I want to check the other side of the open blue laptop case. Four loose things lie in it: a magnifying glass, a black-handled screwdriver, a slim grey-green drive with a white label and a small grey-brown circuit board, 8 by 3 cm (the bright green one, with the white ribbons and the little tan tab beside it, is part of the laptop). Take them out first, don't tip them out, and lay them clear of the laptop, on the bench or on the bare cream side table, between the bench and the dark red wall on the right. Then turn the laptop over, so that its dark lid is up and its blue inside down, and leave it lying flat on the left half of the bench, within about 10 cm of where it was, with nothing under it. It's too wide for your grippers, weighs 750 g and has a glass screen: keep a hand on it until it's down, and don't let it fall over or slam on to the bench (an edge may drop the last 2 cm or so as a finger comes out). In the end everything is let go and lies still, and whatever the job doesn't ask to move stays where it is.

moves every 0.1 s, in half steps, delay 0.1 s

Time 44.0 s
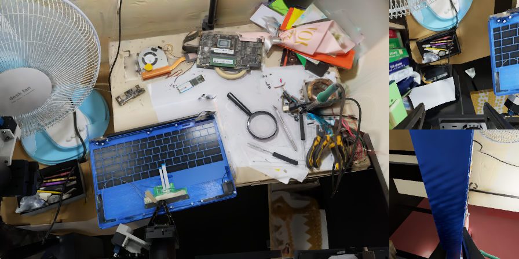C569 R483700279497522597494403522014 L413669284499599514600500505074

R500422498488502502490
R502408496488502502488
R502436496488502502491
R500454498494502503491
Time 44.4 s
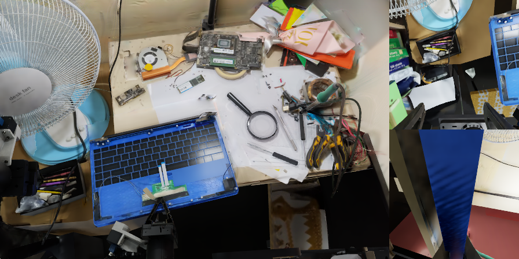C569 R483691279498526596493404526010 L413669284499599514600500505074

R498466502499502506491
R496470501499502506491
R496472501499502506491
R496470499499500506491
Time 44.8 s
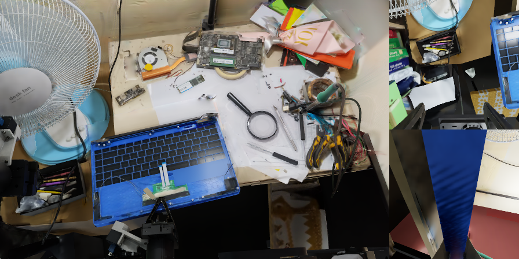C569 R484689279498529596493404528010 L413669284499599514600500505074

R496474499501500506491
R496476499503500506491
R494484501503500506491
R494486503505500509491
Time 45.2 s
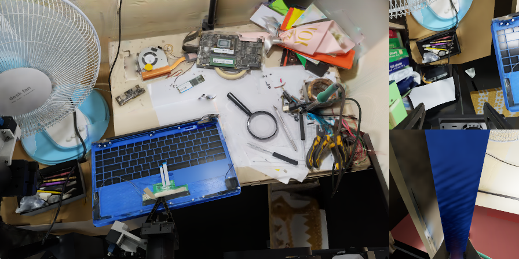C569 R484688279499530595492405530009 L413669284499599514600500505074

R494488503505500509491
R494488501505500507491
R494490501505500507491
R494490501503500506491
R494490501503500506491
R494490501503500506491
R494490501503500506491
R496492501503500504491
R496492501
R498494502
R498494502
R498494502
R498494502
R498496502
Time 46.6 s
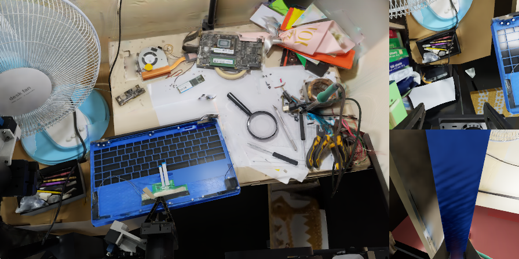C569 R483687279498530595494405530009 L413669284499599514600500505074

R498496502
R500496500
hold
hold
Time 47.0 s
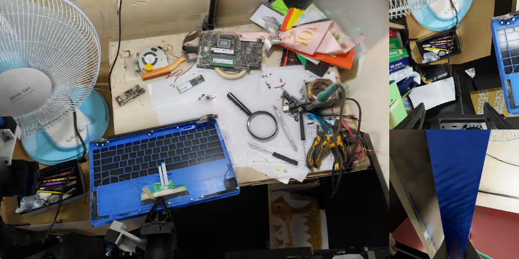C569 R483687279498530595495405530009 L413669284499599514600500505074

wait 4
R500472502499504506491
R500444502495506511491
R502418500492510517491
R510402501488510517491
R518398504486512514491
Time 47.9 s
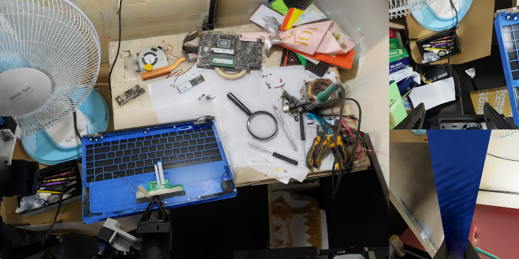C569 R481680278497532595507406533009 L413669284499599514600500505074

R526402505482512512491
R528410504480514512491
R528414502478514513491
R528416500476514517491
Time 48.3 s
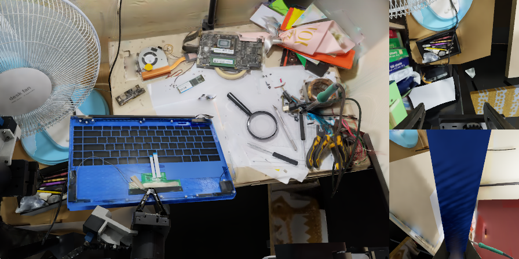C569 R481663279497539592526411538009 L413669284499599514600500505074

R528416500473514521491
R530416500473514525491
R528418500472514527491
R529426498470512528491
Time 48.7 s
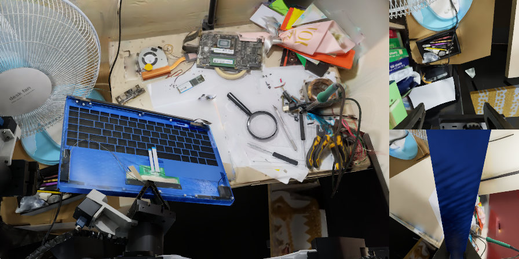C569 R482648279495549587546423545009 L413669284499599514600500505074

R525432495470512528491
R523440493468512530491
R519442492468512532491
R519450492465512534491
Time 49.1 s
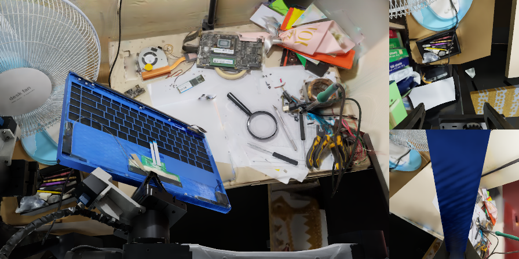C569 R484635279491557582563440549009 L413669284499599514600500505074

R517454492465512536491
R513460490465512538491
R509466489467512540491
R504474486466512542491
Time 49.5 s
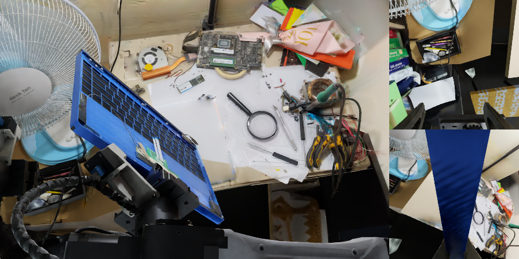C569 R487627280486565575578461548009 L413669284499599514600500505074

R500478486464512544491
R494484485466512546491
R488486484466512548491
R482492484470512547491
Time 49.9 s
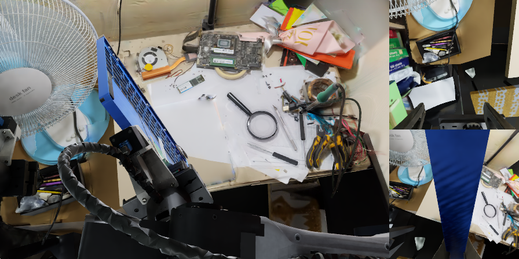C569 R490622280481570569589482543009 L413669284499599514600500505074

R474500485472512547491
R468510486477512541491
R464516485479510540491
R462520485483506542491
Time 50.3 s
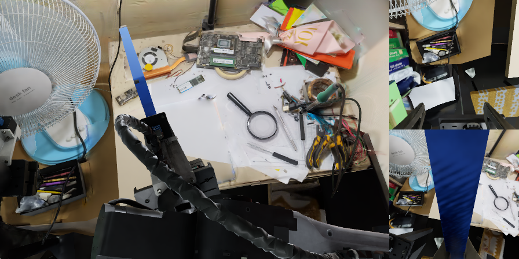C569 R491621280476571566594502533009 L413669284499599514600500505074

R464522485484504544491
R464522485488504551491
R459520487491506555491
R453522488492508560491
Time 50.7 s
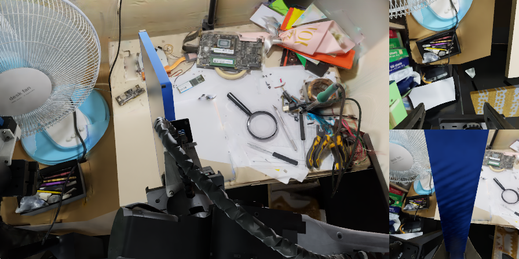C569 R493626279472569566596515525009 L413669284499599514600500505074

R449522491494510564491
R446524493498514566491
R446522493501516569491
R446520495503518571491
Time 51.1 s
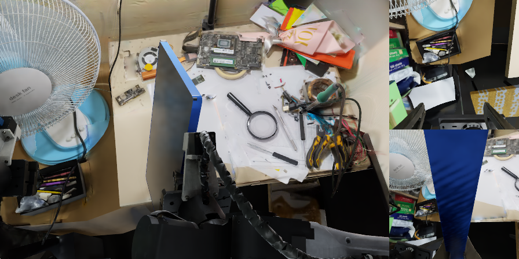C569 R494636279465564568592536513009 L413669284499599514600500505074

R448518499505520573491
R449518502505520575491
R451518502506522577491
R453520502506522577491
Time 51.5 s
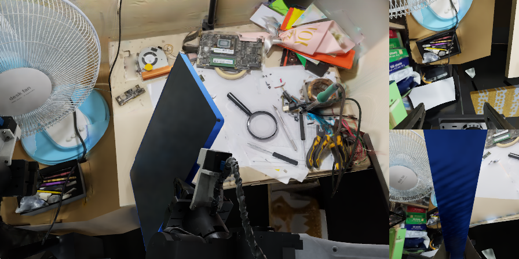C569 R494646279461556573585553504009 L413669284499599514600500505074

R454522500506522577491
R456522500504522577491
R458526501504522577491
R458532501505520571491
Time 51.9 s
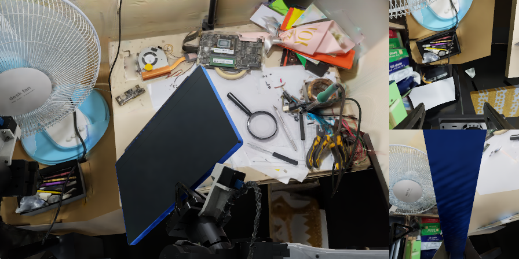C569 R494655279458545579569573495009 L413669284499599514600500505074

R460536499504516561491
R462532497503512553491
R464510495503504543491
R466504496503502537491
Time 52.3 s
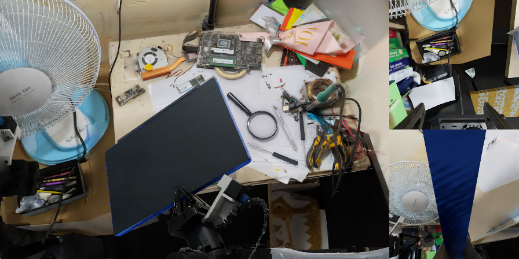C569 R493664280459534584550586490009 L413669284499599514600500505074

R468504496502502533491
R472512494502502529491
R475520493501498522491
R477524491502496518491
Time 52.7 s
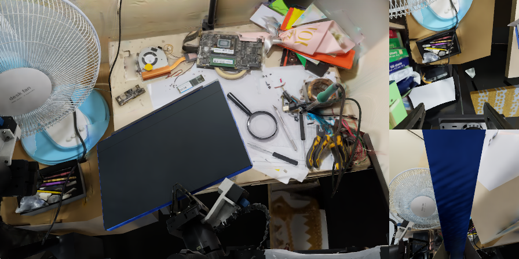C569 R492664280459529586540591489009 L413669284499599514600500505074

R477522491502496518491
R475520491502496518491
R475516491500496516491
R475512491500494514491
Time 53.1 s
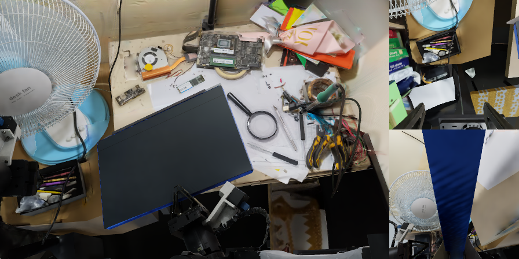C569 R492668281460526588535593489009 L413669284499599514600500505074

R477508491501494510491
R479506491501492508491
R479508491501492506491
R479510491501492506491
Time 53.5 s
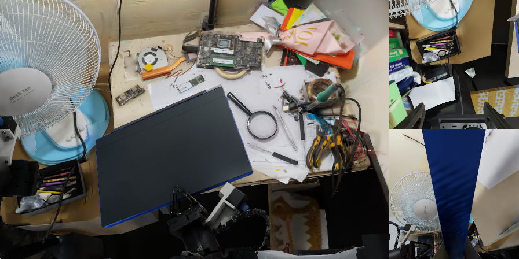C569 R492667281460525588533594488009 L413669284499599514600500505074

R479510489499492504491
R481508492499492504491
R483500492499492506491
R485494494499494508491
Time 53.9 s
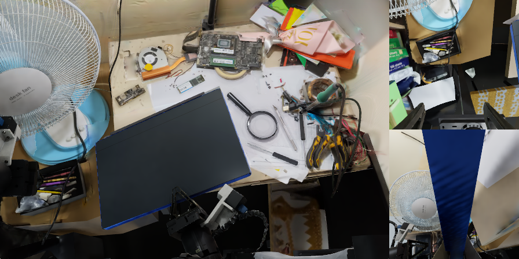C569 R491669280459525588534593489009 L413669284499599514600500505074

R484492496499494508491
R486494496499494508491
R488498497498496504491
R492502497
